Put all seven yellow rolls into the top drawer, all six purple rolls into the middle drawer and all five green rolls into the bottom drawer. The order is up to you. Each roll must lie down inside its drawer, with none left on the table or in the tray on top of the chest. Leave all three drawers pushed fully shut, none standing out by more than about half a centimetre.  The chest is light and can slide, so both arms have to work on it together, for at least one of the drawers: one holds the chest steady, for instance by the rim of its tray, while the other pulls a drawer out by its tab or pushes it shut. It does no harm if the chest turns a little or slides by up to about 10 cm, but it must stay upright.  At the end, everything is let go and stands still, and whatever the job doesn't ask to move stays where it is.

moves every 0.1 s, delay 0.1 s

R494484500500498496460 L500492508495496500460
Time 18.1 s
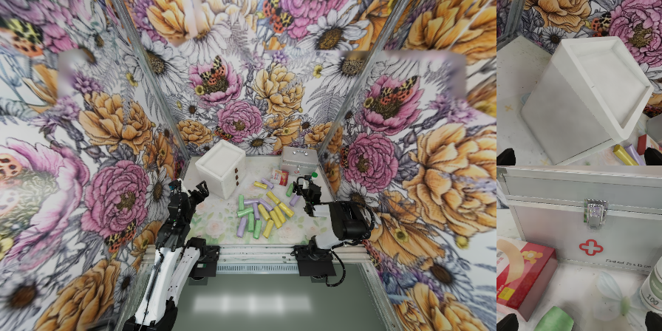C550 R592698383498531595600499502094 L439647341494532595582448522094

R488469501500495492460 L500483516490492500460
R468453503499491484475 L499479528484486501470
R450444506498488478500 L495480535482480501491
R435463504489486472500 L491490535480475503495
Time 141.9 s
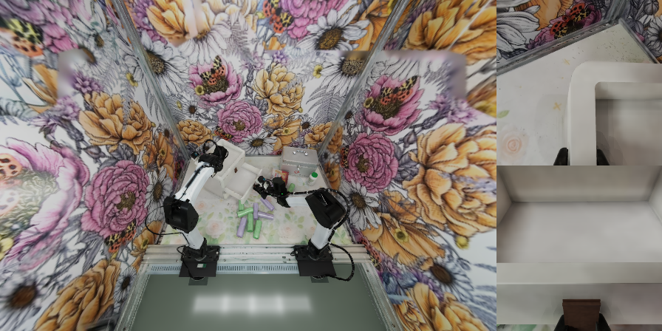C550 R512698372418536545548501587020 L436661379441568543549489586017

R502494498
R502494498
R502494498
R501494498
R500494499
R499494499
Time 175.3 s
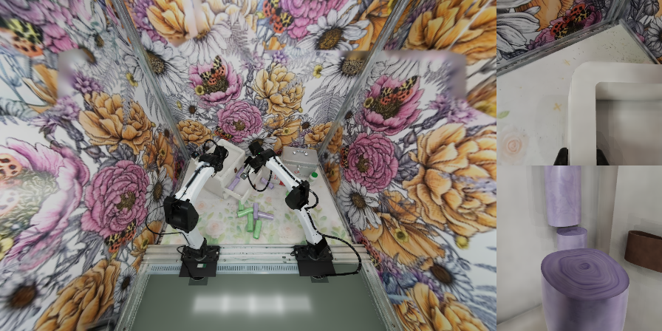C550 R497679394451583525428445542025 L436661379440568543549489586017

R500502499
R499518501498500497490
R498533503497500495490
R497546505497500494490
R498553507497500493490
R499547507497500493490
R498537507499500494490
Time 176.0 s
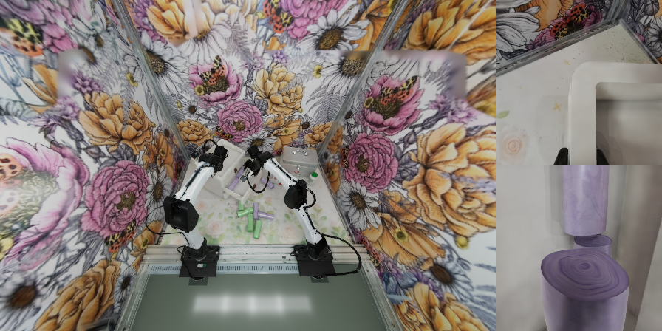C550 R497690395454586521426450544025 L436661379440568543549489586017

R498527505500500495490
R498519505502499496490
R493510506504499499490
R488506508505499502490
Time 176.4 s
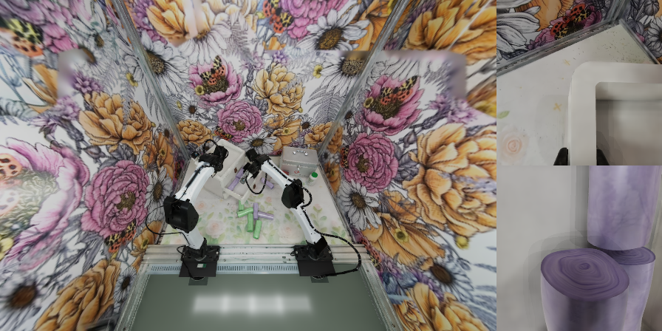C550 R497698397457588520424453546025 L436661379440568543549489586017

R485504509505499504490
R482505508505499505490
R481506507504499505490
R480505505504499506490
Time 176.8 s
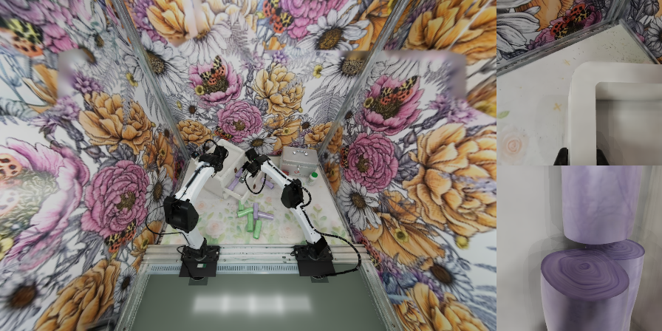C550 R494698400454585524427448543025 L436661379440568543549489586017

R484507502502499504490
R489507499
R494508497500499501519
R497509495499499500519
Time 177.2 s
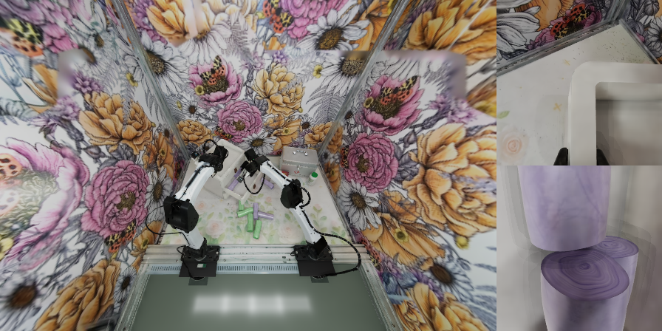C550 R491697402450582527429443542027 L436661379440568543549489586017

R497506494499499500514
R497500494
R502494491
R506488489
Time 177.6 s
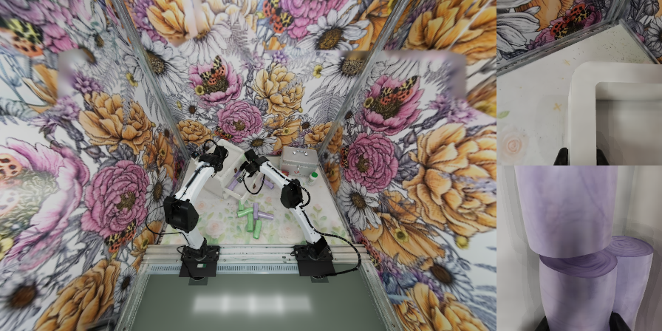C550 R490699402449582527429443541042 L436661379440568543549489586017

R511479486
R515471485
R519459484
R521450483
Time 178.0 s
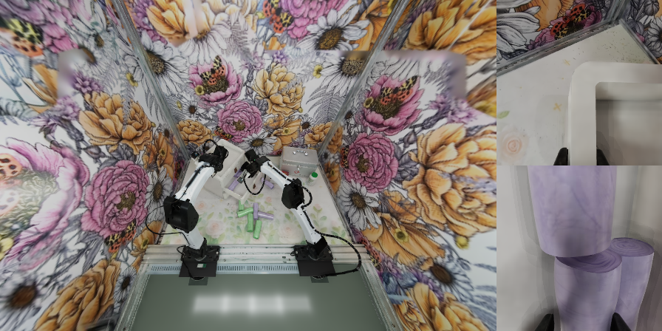C550 R492696400450583526429444542042 L436661379440568543549489586017

R528442479498502500518
R535437476494506500518
R543438463487513501510
R547438451483519502500
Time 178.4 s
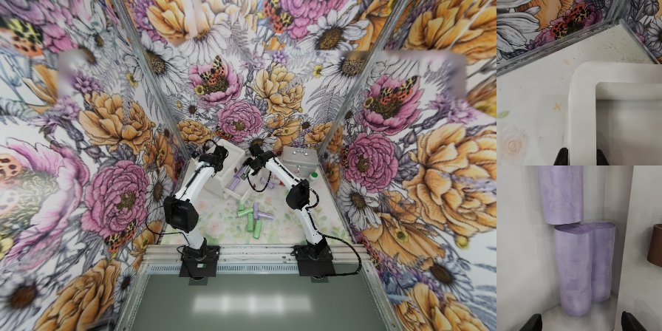C550 R498681396450583526431444546060 L436661379440568543549489586017

R548454439480522502500
R543471435479523502500
R539495434479525502500
R534509438479526502500
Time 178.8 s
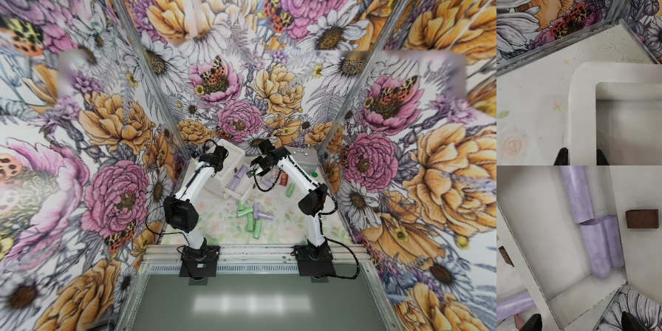C550 R512667380453586522444452567060 L436661379440568543549489586017

R533518439480529502500
R529518440482531503500
R528524438482533503500
R529529438483535502500
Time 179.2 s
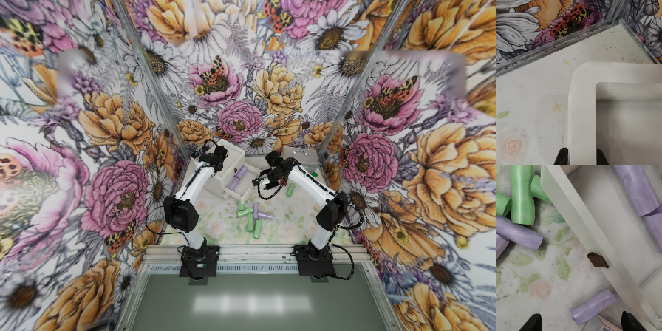C550 R524674359458590512466472590060 L436661379440568543549489586017

R528540441483537501500
R527549444483537500500
R518555458486534500500
R510557471488531500500
